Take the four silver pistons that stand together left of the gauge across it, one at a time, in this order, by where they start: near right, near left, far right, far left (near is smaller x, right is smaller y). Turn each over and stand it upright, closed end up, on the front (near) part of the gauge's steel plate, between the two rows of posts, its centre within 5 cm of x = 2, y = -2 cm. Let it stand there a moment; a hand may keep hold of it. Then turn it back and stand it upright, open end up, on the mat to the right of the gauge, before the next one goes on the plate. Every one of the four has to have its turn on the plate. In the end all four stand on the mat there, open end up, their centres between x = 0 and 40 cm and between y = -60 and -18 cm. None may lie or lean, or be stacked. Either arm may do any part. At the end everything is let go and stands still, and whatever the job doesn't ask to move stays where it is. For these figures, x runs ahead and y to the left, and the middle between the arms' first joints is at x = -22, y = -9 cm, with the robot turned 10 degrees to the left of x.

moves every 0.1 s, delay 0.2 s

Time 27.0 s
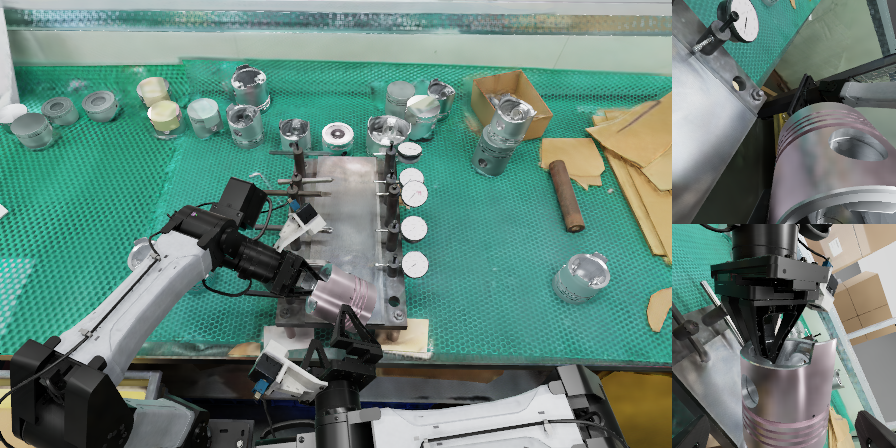C556 R495648308489521597547415524094 L493658324587546485531423445012

R504508536501511499500
R503506531500509499500
R502505525500507499500
R501502513500504499500
R499501505
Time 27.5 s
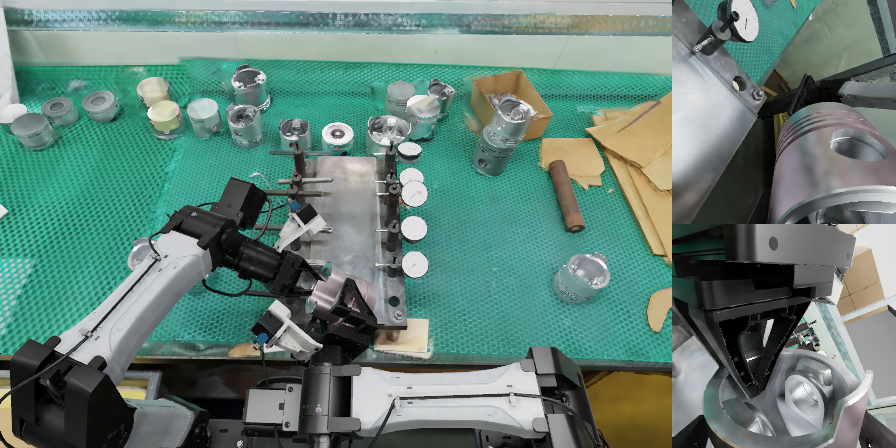C556 R497652321503521598549415517094 L493658324587546485532423445012

R500501501500500499460
R501501500500500499460
R501500500501500499460
R502500500501500498460
R502500500501500498460
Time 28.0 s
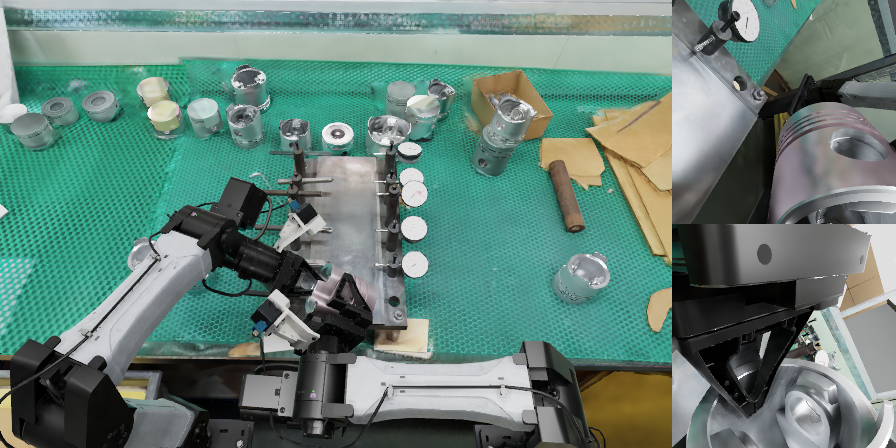C556 R497652323506521598550415516084 L493658324587546485532423445012

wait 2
L499500500500500500519
L498500499500500500519
L490496499499497501516
R501495501 L481496500498493503500
R501494501 L466491503496485505500
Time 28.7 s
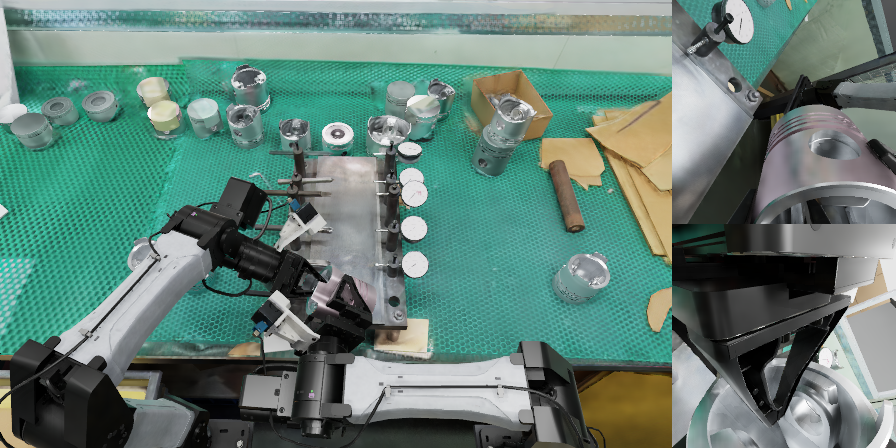C556 R497654323506523597550415517084 L494657324588545484530422445029

R501494501 L455488505494479508500
R501494501 L444498514485470516500
R501494501 L437511521476463523500
R500493501 L429532532465456531500
R500492500 L423548537457451536500
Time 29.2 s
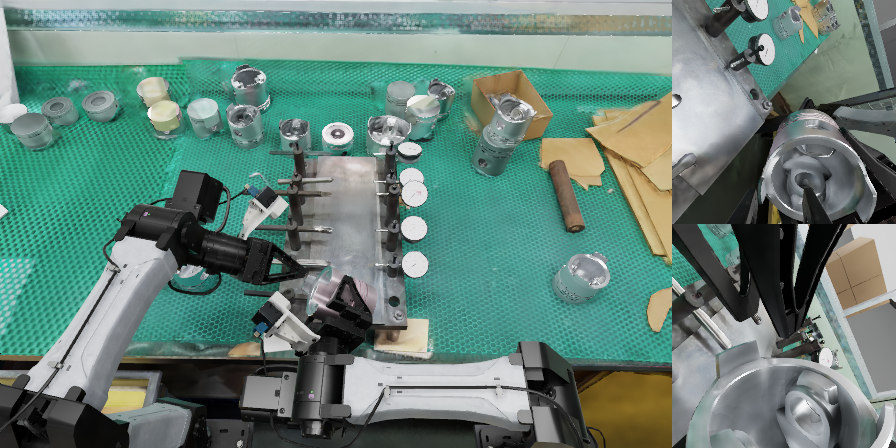C556 R497654323506523597549415517084 L481649330589545504542420456030

R500494501502499495490 L418558541453449537508
R501495501502497489490 L414562540452448538508
R502498503501494472490 L412560536455448539500
R504502504500491458490 L412558532458449539500
R506502505500489446490 L412556528462451539500
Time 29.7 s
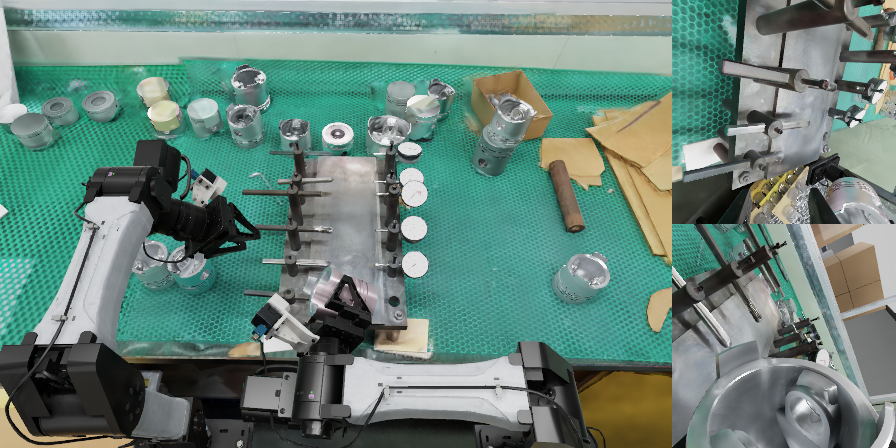C556 R497655323506523597541411518084 L457658350562575522572434522037

R507501506500488440490 L411555525464452540500
R507498507500488437490 L419552520470458537500
R507496507500488435490 L426549514475463534500
R507495507500487434490 L443540499481474527500
R508496507500487433490 L456531491485483522500
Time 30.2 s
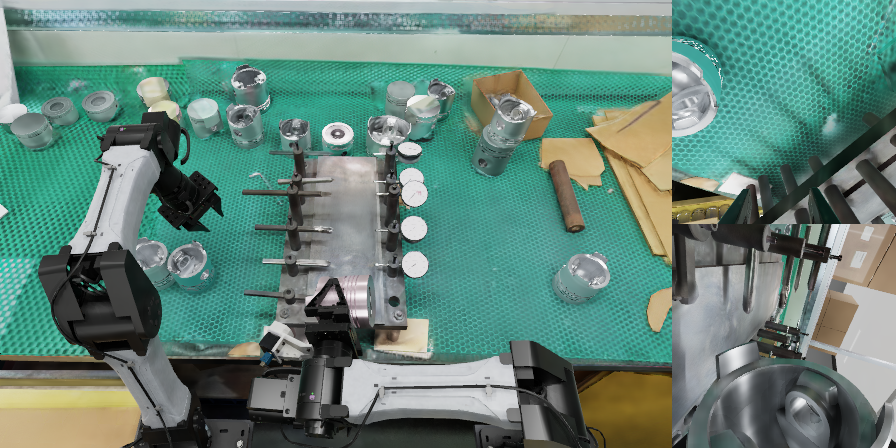C556 R499660324508524597471408526084 L434674369522596515560474575037

R509498510499489434490 L468521485488490517500
R510496513499490436490 L474518484488494515500
R510497519500494443490 L476517483488496513500
R512502522501496447490 L478517483488497512500
R508503519502498463490 L479517483488498511500
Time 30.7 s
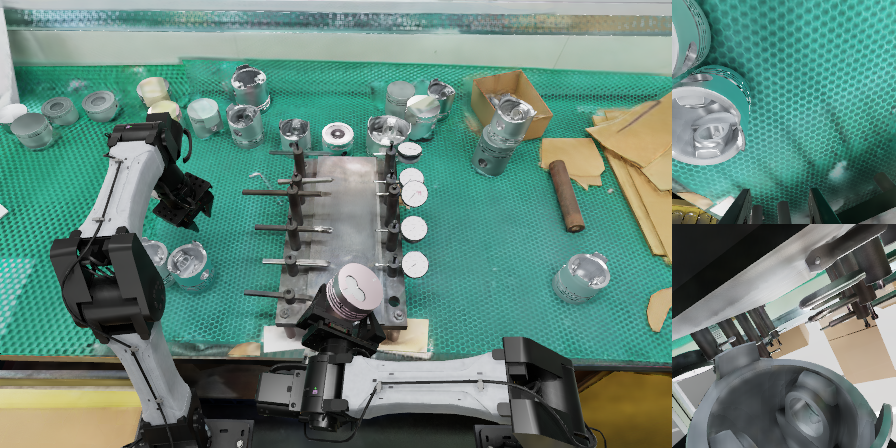C556 R501665327513523596410463521084 L427679372509599512549485586037

R505508513503498474490 L479517483488498511500
R500509506503499486490 L481515484489499510500
R498509503504499493490 L483511486492499509500
R496508501506499498490 L487506490495499508500
R497507500508499499490 L490502494497500506500
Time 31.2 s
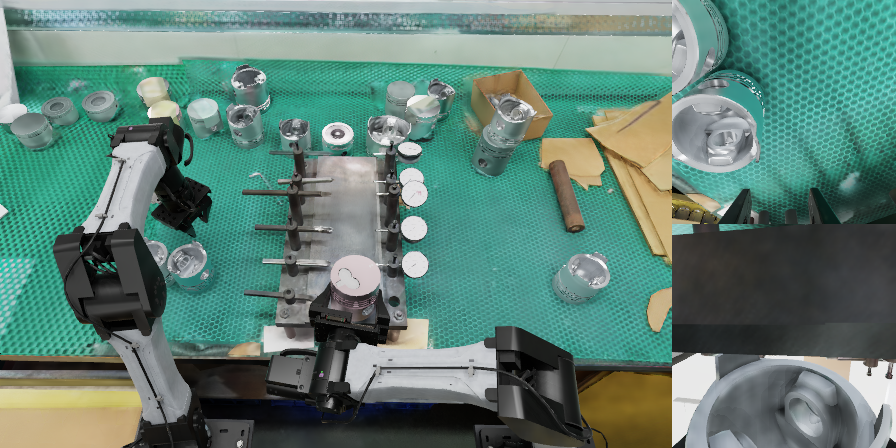C556 R505670332519520596402503519084 L424682370505600506548493587037

R497504499510499500490 L494499498499500504500
R497502499512498500490 L497499500
R498500499511499501490
R498499499509499502490
R498499500506499502490 L501499502
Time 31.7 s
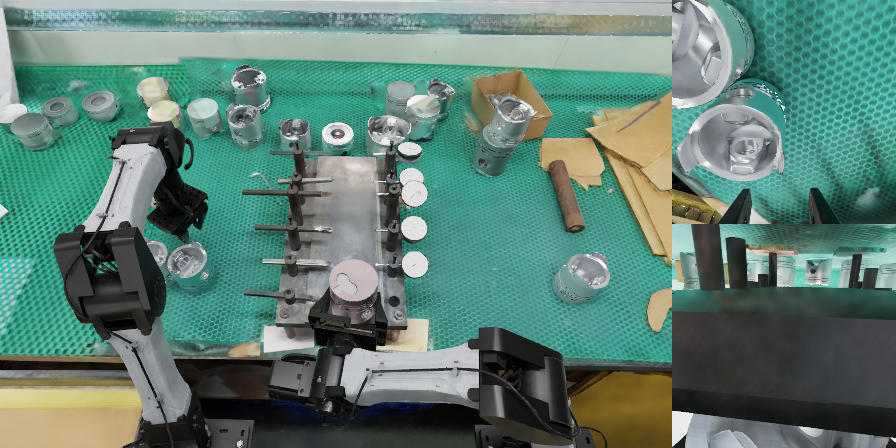C556 R505673333519514597402506518084 L421684367498600501548500588037

R498499500505499502490 L501499501
R498498500505500502490 L501499501
R498498500503500503490 L501499502
R498499500502500503490 L501499501
R499498500502500502490 L501499501
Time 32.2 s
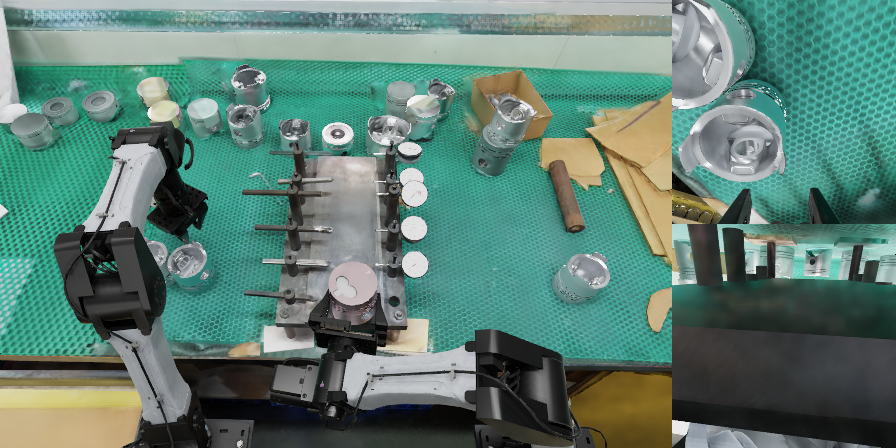C556 R505673332518510598402506517084 L421684367498600501548500588037

R499498501
L501499501
hold
L501499501
hold
hold
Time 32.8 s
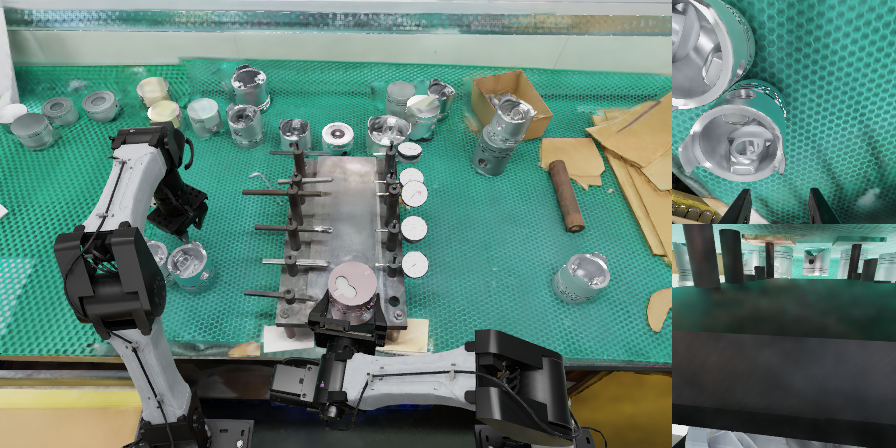C556 R504673332518509598402505517084 L421684367498600501548500588037

hold
hold
hold
hold
hold
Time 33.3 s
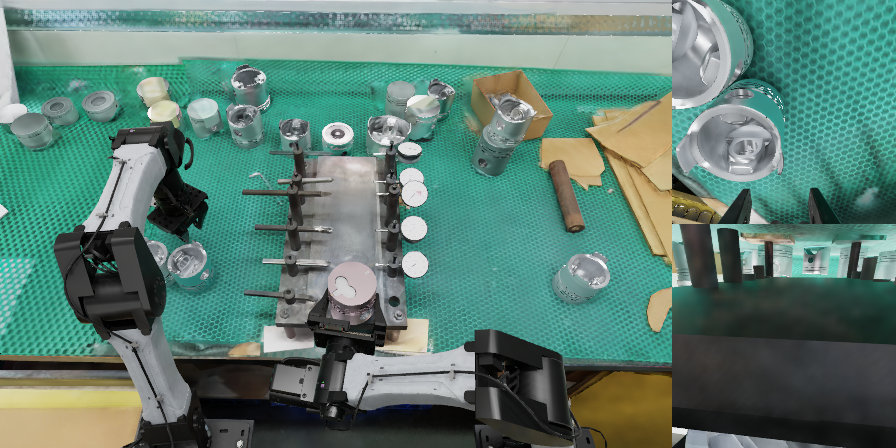C556 R504673332518509598402504517084 L421684368498600502548499588037

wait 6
R501479499494500501490 L499502502501500500500
R501459498487501502490 L499504504502500501500
R501461499487501503490 L498515505503499501500
R503467498490501504490 L497525504504499501500
R508486497491500501490 L497532502503499501500
R506501497490500498490 L497532503504499501500
R503504498490500499490 L497528505505499501500
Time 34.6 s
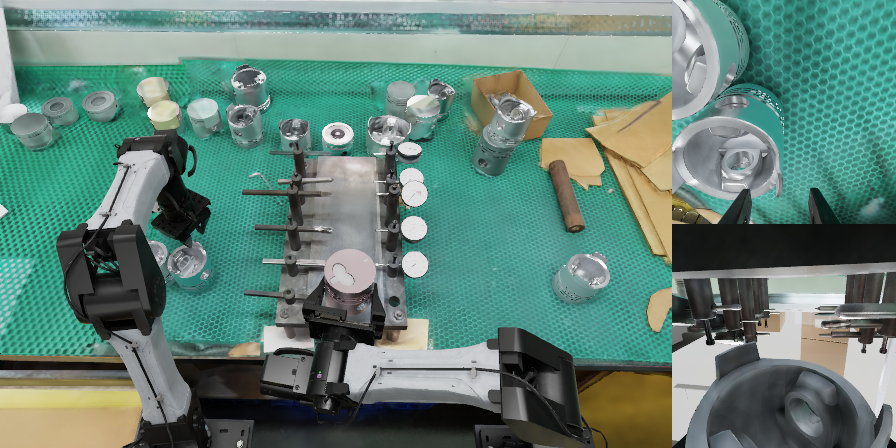C556 R503663332517512598402501517084 L421690367499600501548500588037

R503504498490500499490 L498526505504499501500
R504503496491500504490 L498519504503499501500
R504501495492500509490 L498515502502499500500
R513494491496502524490 L498510500
R522490487498503538490 L499507499499499500500
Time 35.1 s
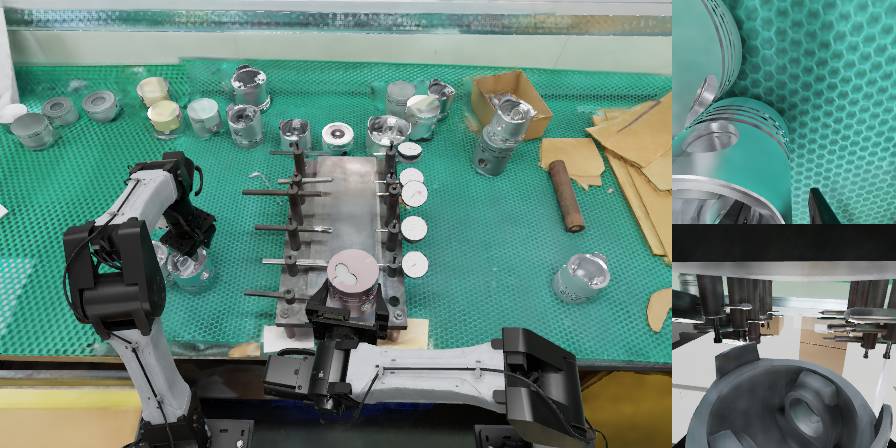C556 R504663332518515597402504517084 L421702366498600502548499588037

R538491487500506550490 L499503499
R548494488501508558490 L500502499
R560500496503513563490 L500502499499499500462
R567506502504516565490 L500502499499499500462
R572510506506520566490 L500502499499499500483
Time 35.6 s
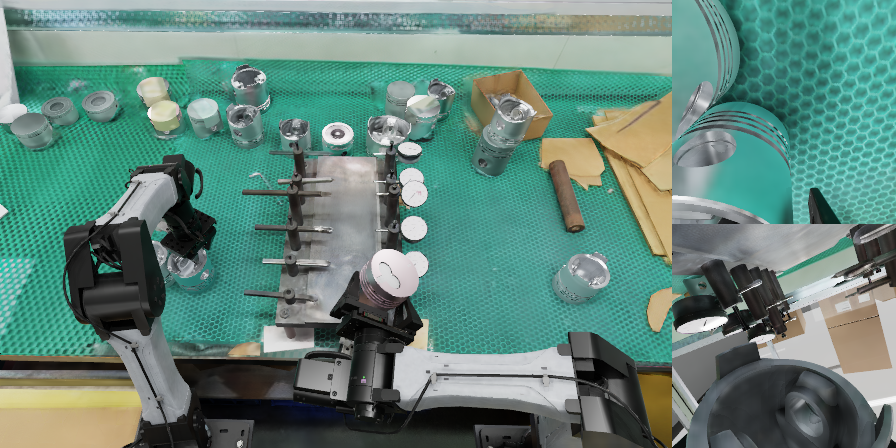C556 R517655328515517597413456521084 L421703366499600503547498588027

R575512509507522567490 L498502498499500501489
R574511509511525568490 L498502498499500501489
R574512507513526567490 L498502498499500501489
R573513507517529565490 L498502498
R575516506519531562490 L499502498
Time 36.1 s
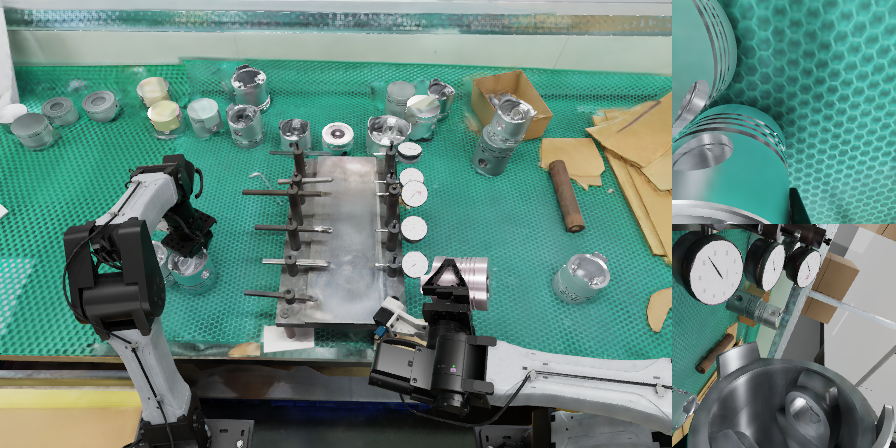C556 R549654330526516595479405522084 L421703367499600503547498588012

R576522504523534558490 L499502498
R577528501526537554490 L498502498
R576532500531541549490 L499496496498500501490
R576534500535545545490 L499491493
R575534500543549541490 L500473492
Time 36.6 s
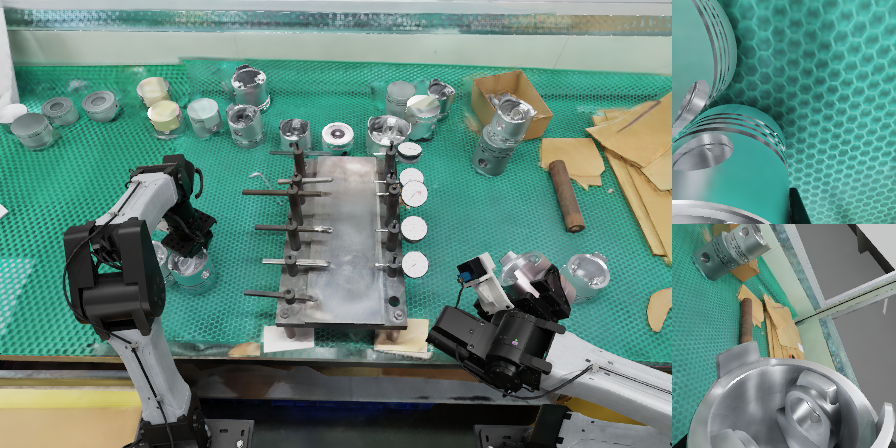C556 R583657330557515581549415481084 L421703367499600503547498588012

R574534501548551536490 L500454490500500501490
R566537503549548528490 L500430490504500501490
R561538503549544521490 L501410495510500502490
R542547505540531513490 L501395497514500502490
R527553507532520508490 L501389495516500502490
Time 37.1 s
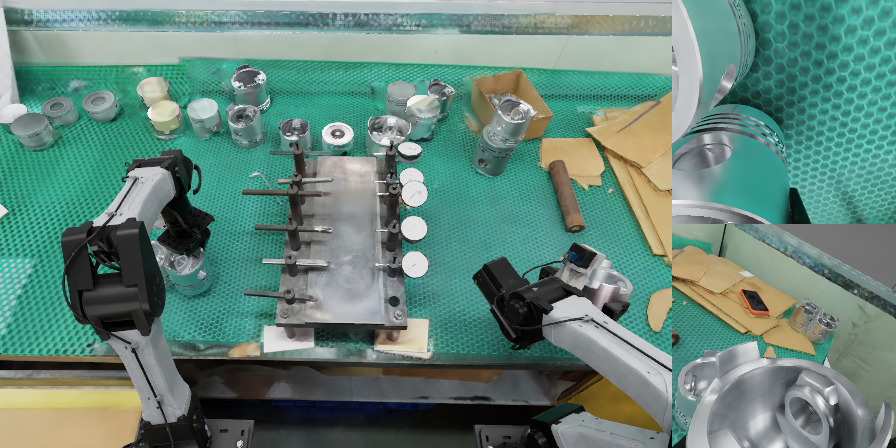C556 R616668327593514533536463414084 L421697365499600500547501588012

R512558507523510504490 L508396490517499499490
R507560506517506502490 L516406484517499497490
R504552505513504501490 L534418473517499489490
R504544504510503501490 L551425467519500482490
R502532503509502501490 L568431459519502475490
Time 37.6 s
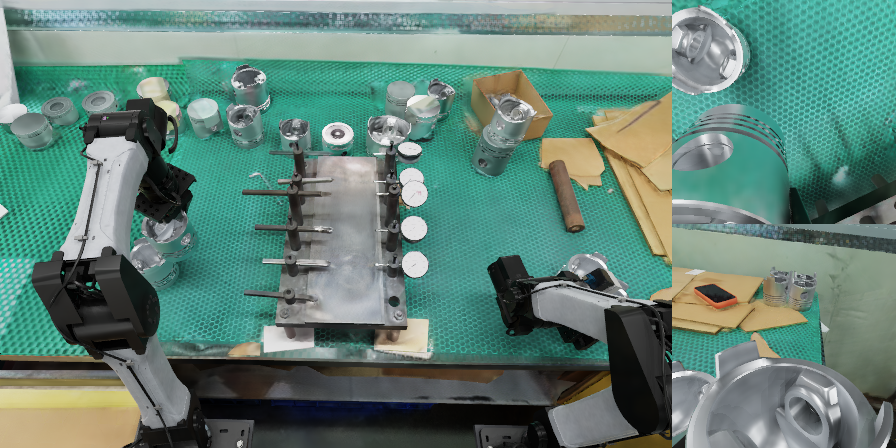C556 R626688327598514513514490401084 L421665366497598517545486588012

R502526501507502500490 L579435454518504470490
R501522499504501499490 L584440453515507466490
R501520497 L585444456513509464490
R500517496501499497490 L587454465511512462490
R499516495501499495490 L589461471509514460490
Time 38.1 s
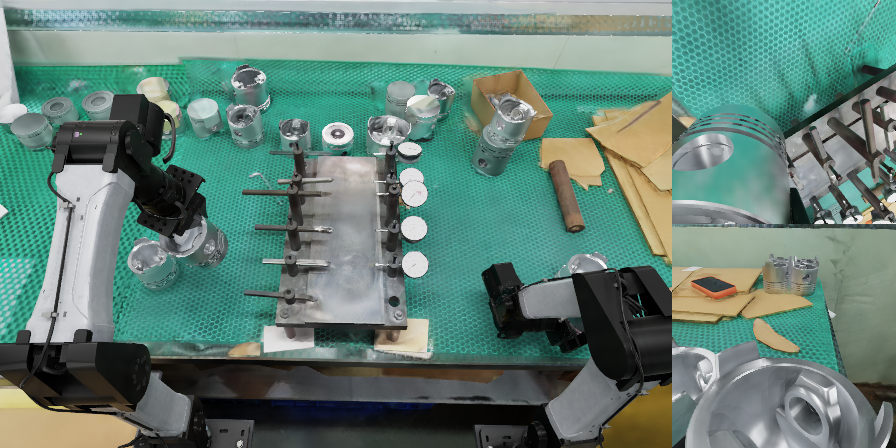C556 R626698329598514512512498401084 L442646349521593530540464584012

R499513494500498494490 L592474476504517459490
R500509495499499493490 L594480481502519457490
R500503495500499494514 L595484483498520457490
R500503496499499495511 L595483481495522456490
R499502495498499495511 L586480480493520459490
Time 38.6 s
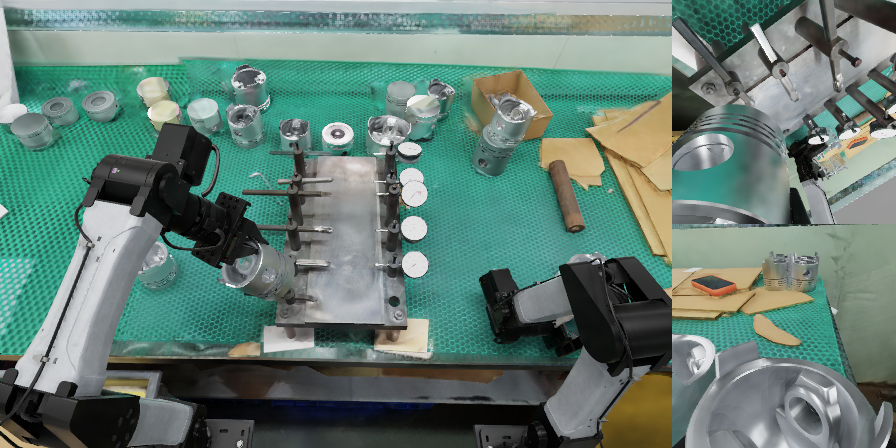C556 R626701329598512513513501401084 L471647336555582517538458582012

R498508494496499499500 L577480480491519462490
R493502493494495502500 L556478484492515469490
R487495492494492503500 L539476486494511474490
R480476487493487504500 L526469489497508478490
R476461484492484505500 L520465490500507480490
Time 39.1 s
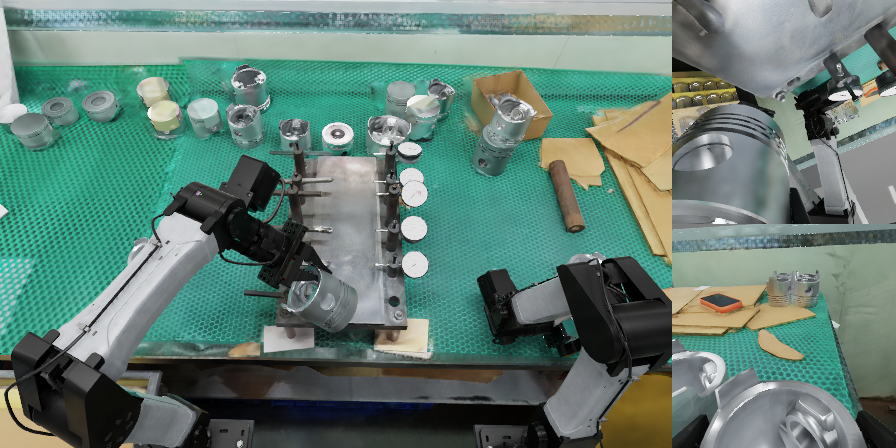C556 R625697329599503516515502401094 L494656329574567493541463583012

R469453480485477504500 L518464490501507481490
R464454477477471502500 L517464491501507481490
R448467482468460497500 L516465491501507482490
R434478488461453491500 L516465490501507482490
R422486496459452485500 L515467490501506483490
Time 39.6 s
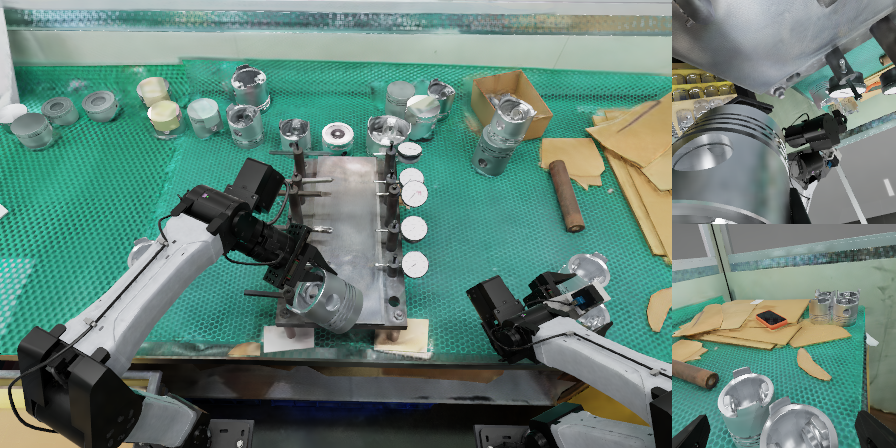C556 R610672327589503546546508411094 L496656329576564491540463584012

R418491498460455481500 L513469491500506485490
R418496495463460477500 L511472491500505487490
R417499491466463475500 L508476491500504489490
R416504480471463472500 L505483491499504491490
R415507469476461471500 L503488492499503494490
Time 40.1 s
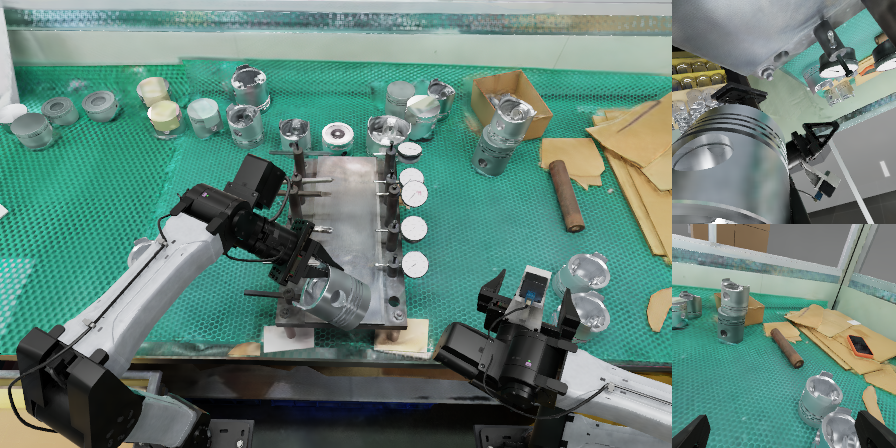C556 R576655328544507589587475459094 L499651328581557490539459582012

R416512459481462469500 L502493495499502496490
R418512454485465469500 L500498498
R416513454488472469500 L500500499
R417512454490476469500
R417513465492485471500
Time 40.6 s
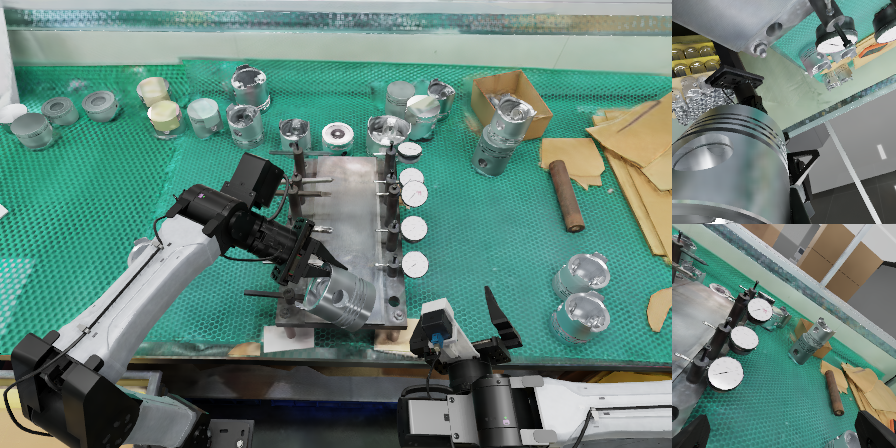C556 R539648316497509600581441508094 L500647326585552487538457582012

R419513474492491472500
R424515489492498475500
R431517499492502477500
R453521504491503481500
R472524505490502484500
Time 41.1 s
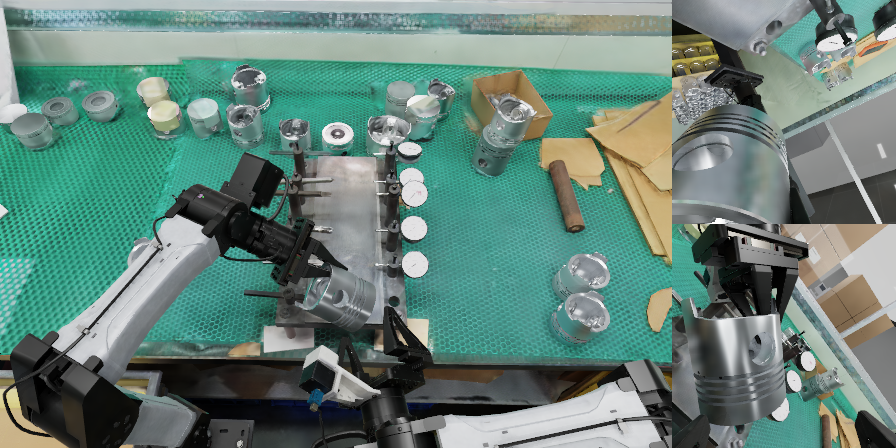C556 R505642306484510598559421518094 L500647326585551487538457582012

R489526502490501487500
R495525500489500491500
R495527499489500493500
R495529499489500494500
R496529499489501494500
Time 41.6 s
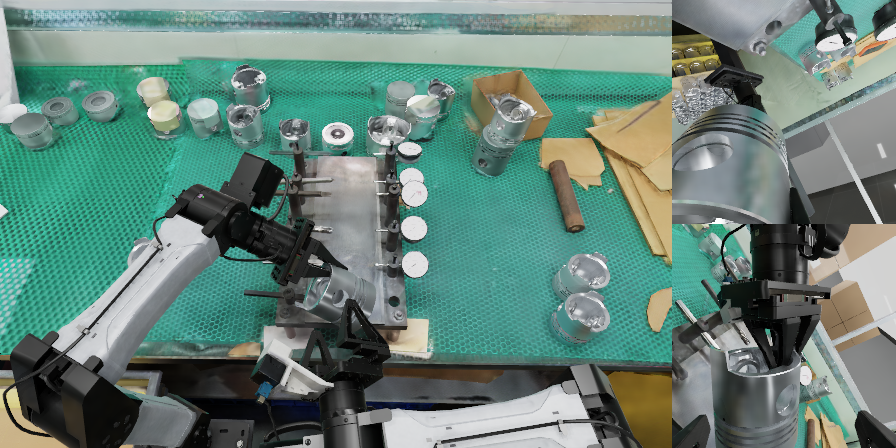C556 R496641307487510599550415515094 L500647326585551487538457582012

R496529499489501495500
R496528499489501496500
R498523499489500498500
R500516498490500500500
R500512498492500500500
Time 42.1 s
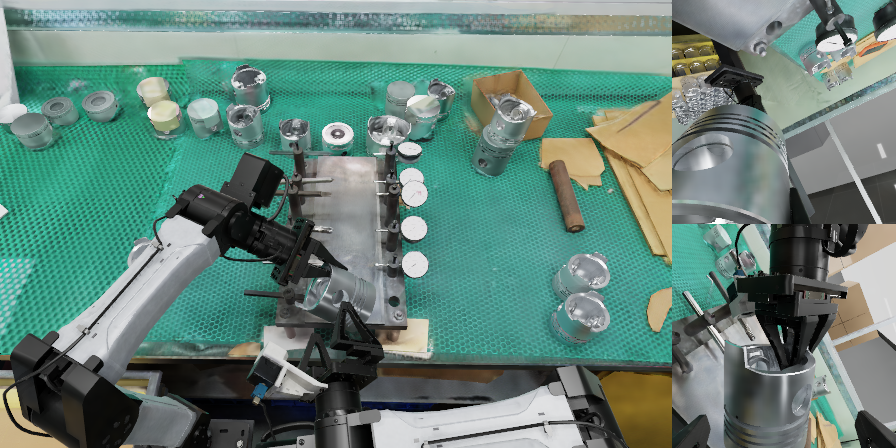C556 R495644308488513598546413517094 L500647326585551487538457582012

R501509498494500500500
R501505499497500500500
R501502499
hold
hold
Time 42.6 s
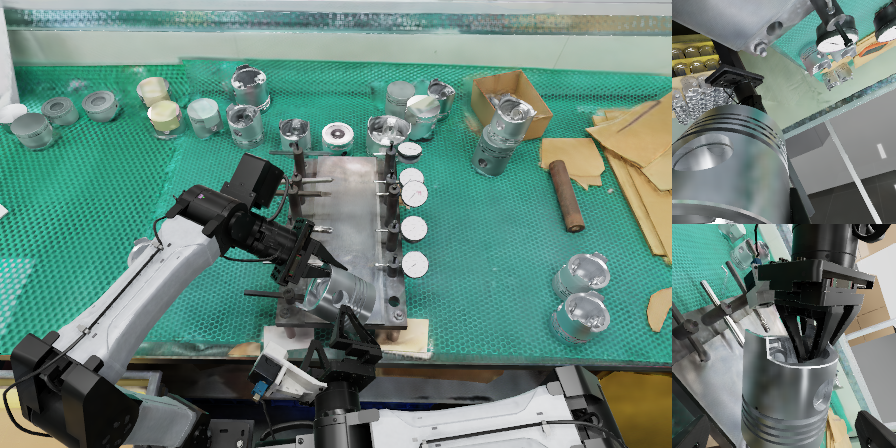C556 R495648307489521597546414524094 L500647326585551487538457582012

hold
R500500502
R501500505501501500500
R501502515500505501500
R502502525500508502500
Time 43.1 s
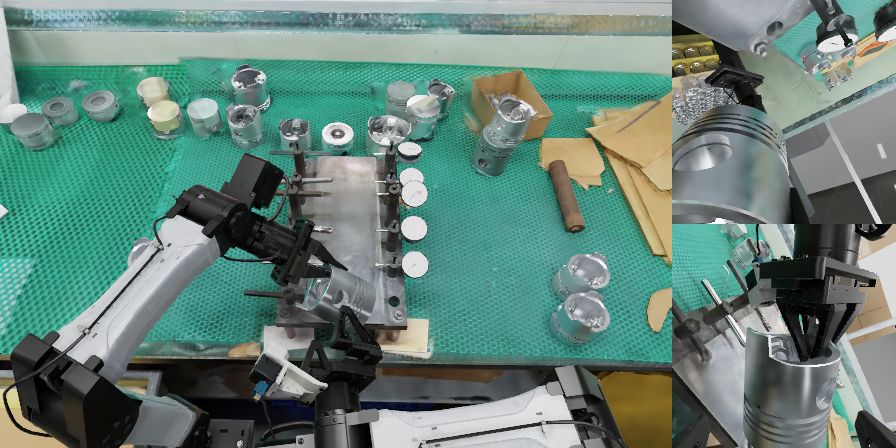C556 R495649307489521597546415524094 L500647326585551487538457582012

R502504533500511503500
R499506536500512503500
R496507530501510503500
R496506524501508503500
R496503513501505503500
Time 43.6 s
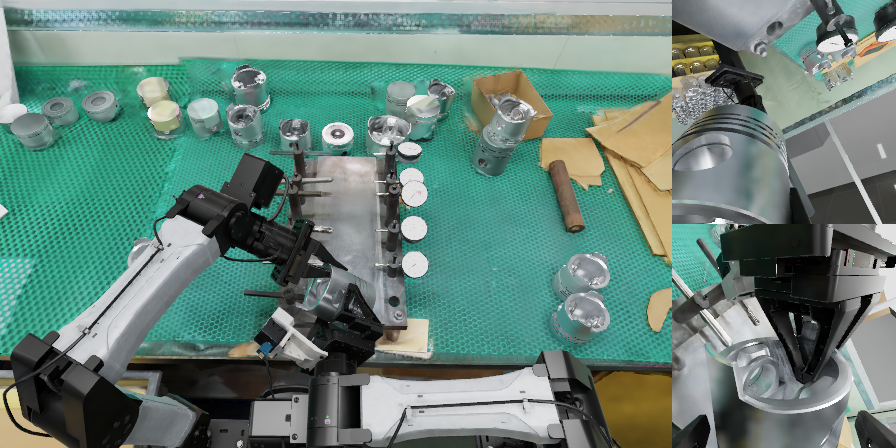C556 R498651318501521598550415518094 L500647326585551487538457582012

R495499506501502503500
R495497502501501502460
R496498501501500501460
R496498501501500501460
R496498501501500501460
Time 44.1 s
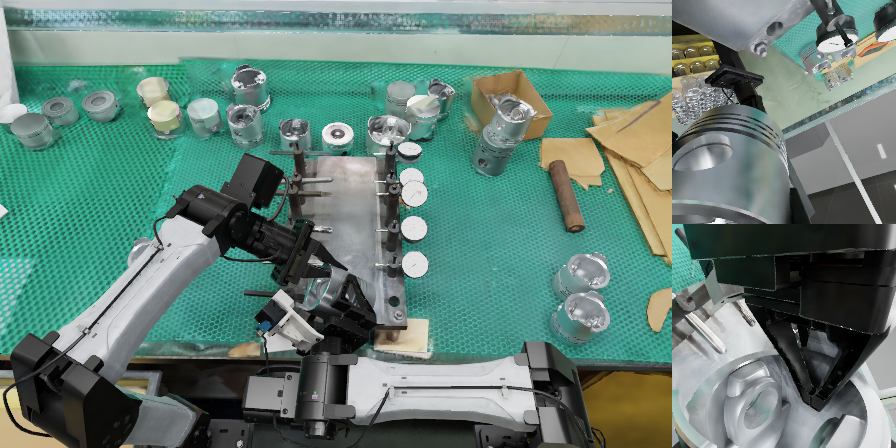C556 R498652323506521598553416515084 L500648326585551487538457582012

R497498501501500501460
R497498501
R497498501
R497498501 L499500500500500501519
R498498501 L498500500499500501519
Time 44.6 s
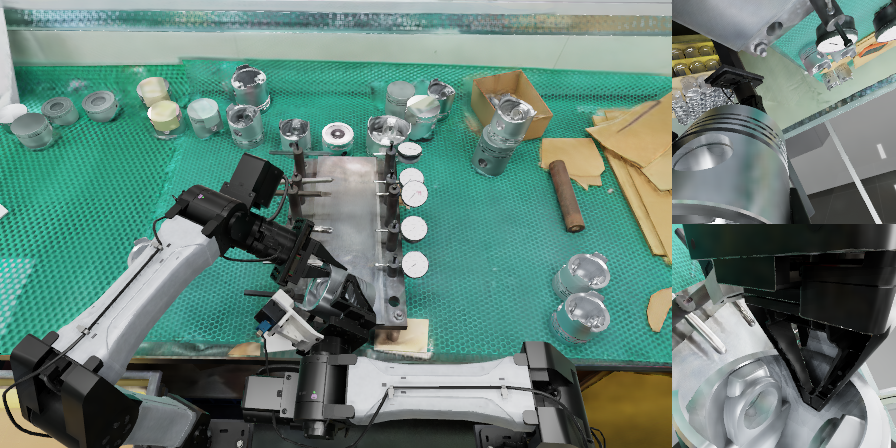C556 R498652323506521598553416515084 L500647326585551487538457582012

R498498501 L491496500498497501516
R501495502 L483493496495495502500
R502495502 L468489498495488503500
R504495502 L455486500494483505500
R504493501 L442499509493475511500
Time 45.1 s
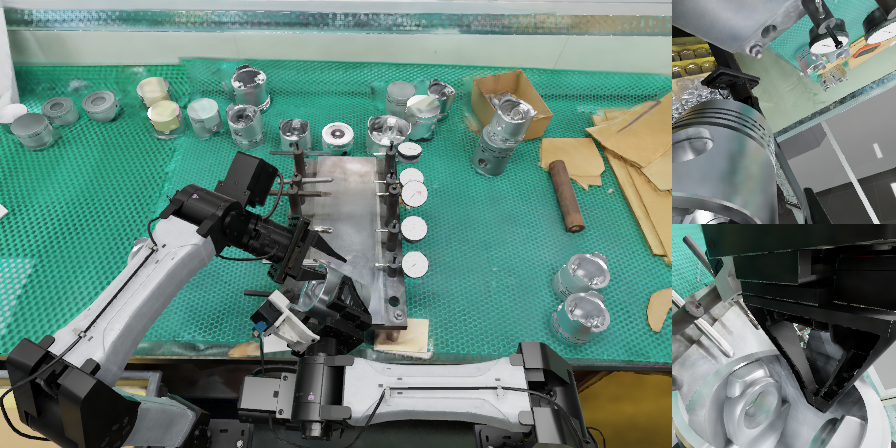C556 R496654323505522597555418516084 L498646327586551490535456582030

R503492499503500499490 L434517515489470518500
R503492499503500499490 L426539520483465525500
R502492499 L419552523479463530500
R501493500503498494490 L414560523476462532508
R501494501502497489490 L410563522475463533508
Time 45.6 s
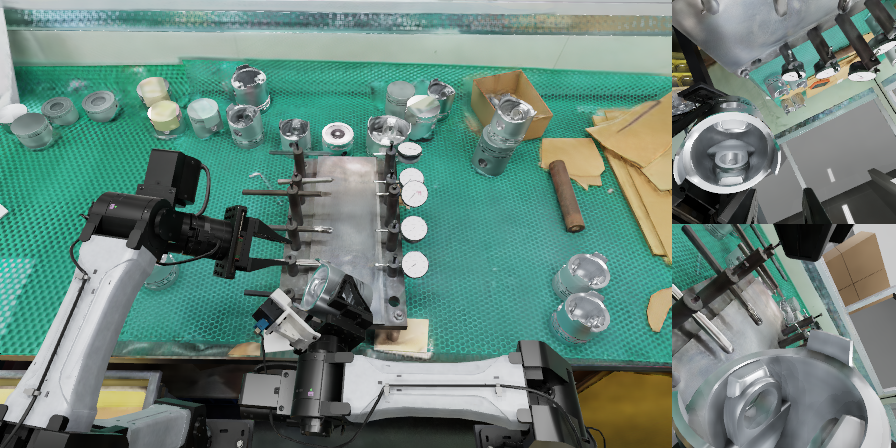C556 R497654323507523597553417516084 L476640332581557518509458590030

R503498502502494471490 L408564520472465533505
R505501503501491457490 L407564519470467532500
R507505504500488443490 L406561517469470531500
R508507505500487436490 L406555514470473530500
R509504506500487433490 L406552510470475529500
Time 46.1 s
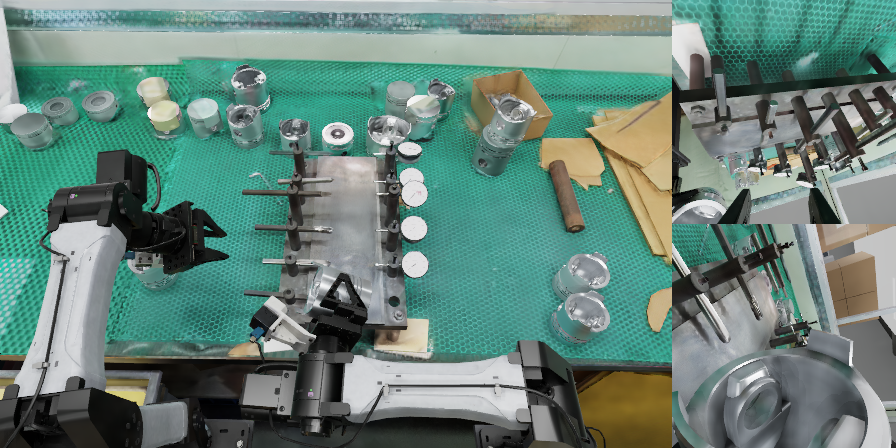C556 R497655324507523597527406521084 L446656344548582532478476594037

R509500506500487432490 L407551506469477529500
R509498506500487432490 L411550503469480527500
R510499506499487431490 L415549501470482526500
R511501508499488431490 L432545496474487521500
R512502510499489432490 L446541491477490518500
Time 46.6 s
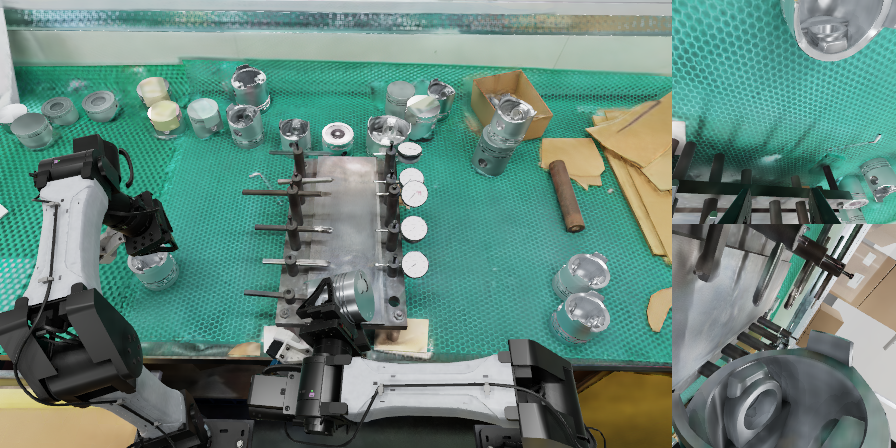C556 R499661325509524597447419525084 L416671356515597520456488589038

R514505516499492437490 L465531485482494513500
R515507521500495442490 L475523484485496510500
R512508519501497456490 L481518483486497508500
R509510515502498467490 L483518482486497506500
R504511507502499480490 L485518482486497506500
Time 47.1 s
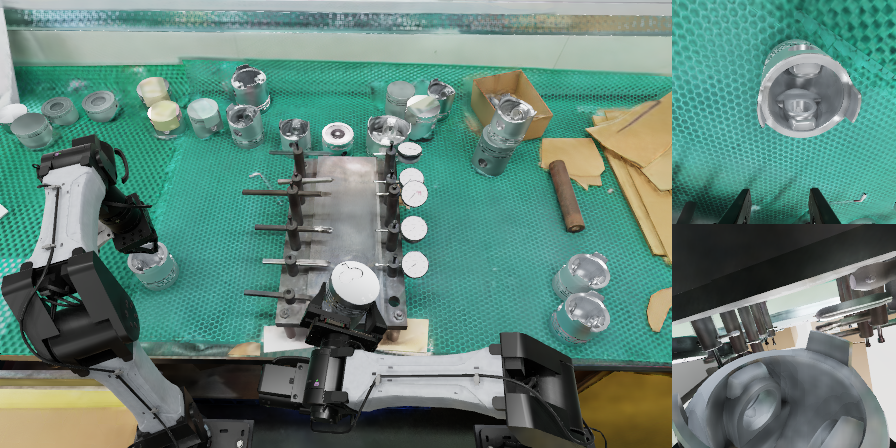C556 R503666330516522596404481520084 L404679359502599510450492586038

R502512503503499488490 L485518482487497505500
R501513501504499493490 L485518482487497505500
R501514500506499494490 L486518483487497505500
R501512498508498495490 L488516483487498505500
R500510498511498495490 L492512485489499504500
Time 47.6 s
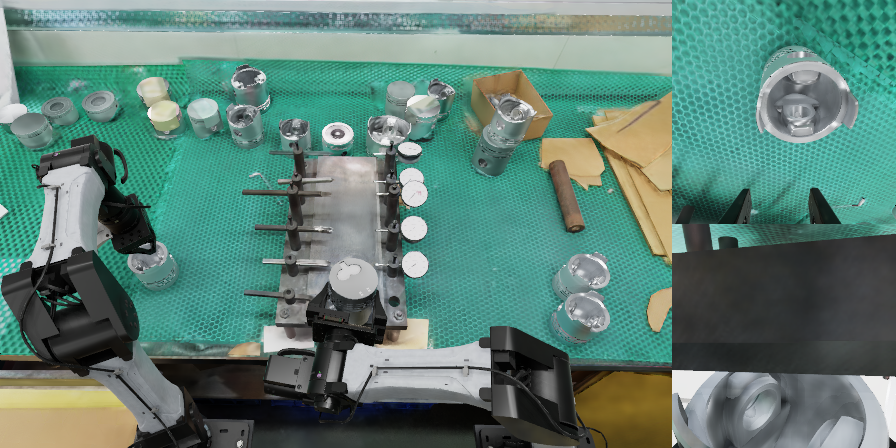C556 R504671333519519596402500519084 L402679358501600509449493586038

R501510498509498495490 L494506488493500503500
R501510498506499495490 L497502492496500502500
R501509498504499495490 L498500496
R502509498502500497490
R503509498502500497490
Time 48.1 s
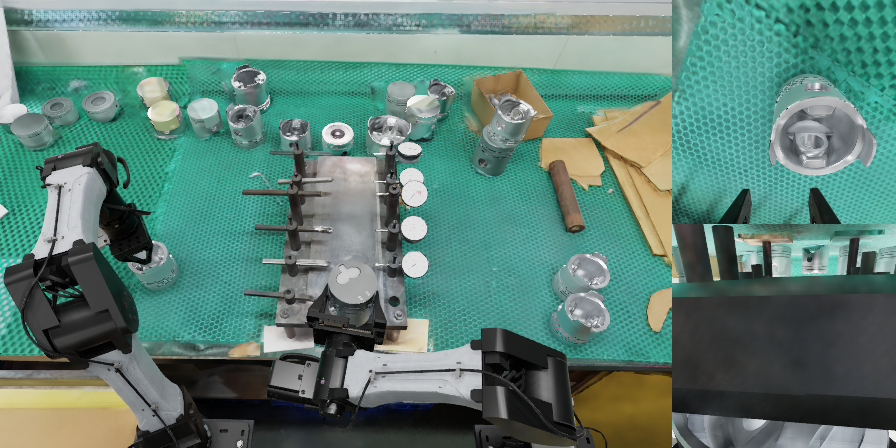C556 R504671333518510598402501518084 L400683354497600499448499586038

R503509499502500497490
R502509499502500497490
R502509499
R503509500
R503509500
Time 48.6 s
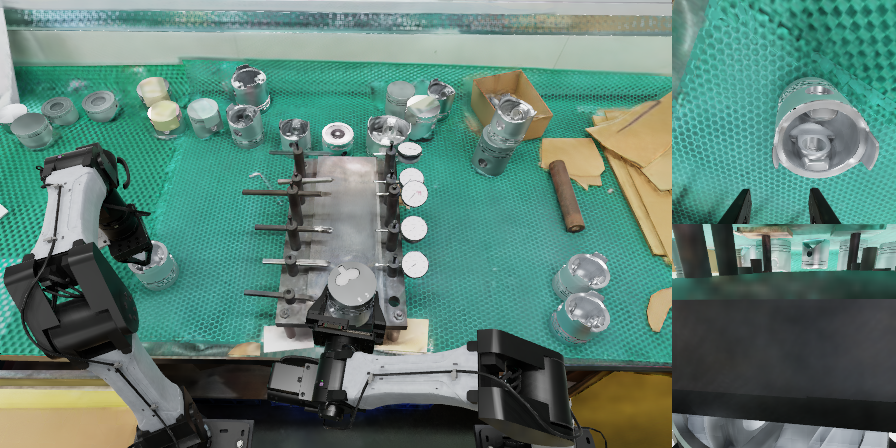C556 R504671332518507598402502517084 L400683354496600498448500586038

R502510500496500499490
R502510500495500499490
R501510500495500498490
R501511500494500498490
R501511500494500498490
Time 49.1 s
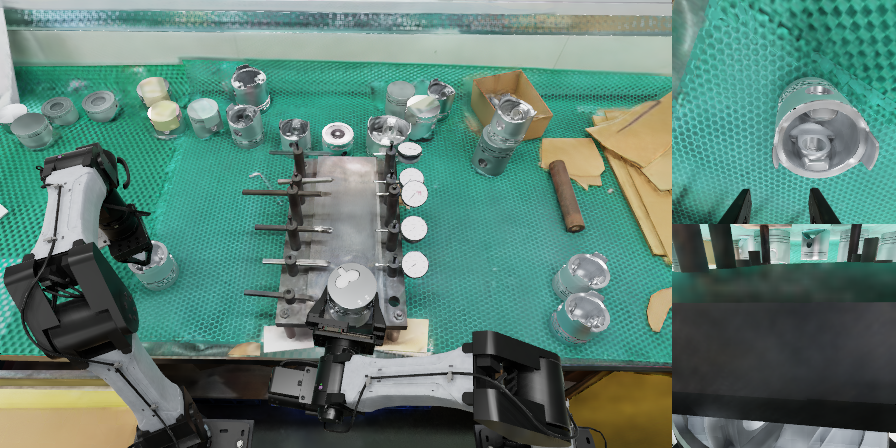C556 R504671332517503599401501517084 L400683354496600498448500586038

R501510500494500498490
R501510500494500499490
R501510500494500499490
R501509500495500499490
R502509500495500499490
